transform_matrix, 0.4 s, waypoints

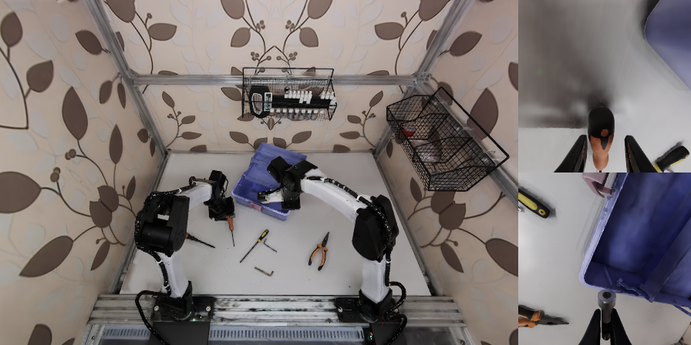R 341 -57 136, 24 -1 -97, 97 0 24, 8. L 337 181 31, 6 -29 -96, 20 -93 30, 34. Camera -127 45 885, 64 1 -77, 1 -100 -1
right matrix: -0.002 0.971 0.240 0.341 1.000 0.005 -0.012 -0.057 -0.013 0.240 -0.971 0.136; gripper: 0.008
left matrix: 0.977 0.205 0.059 0.337 0.213 -0.933 -0.290 0.181 -0.004 0.296 -0.955 0.031; gripper: 0.034

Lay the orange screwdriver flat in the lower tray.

right matrix: 0.035 0.941 0.338 0.399 0.999 -0.024 -0.036 -0.067 -0.026 0.339 -0.940 0.156; gripper: 0.001
left matrix: 0.981 0.190 0.046 0.338 0.195 -0.936 -0.292 0.180 -0.012 0.295 -0.955 0.017; gripper: 0.017
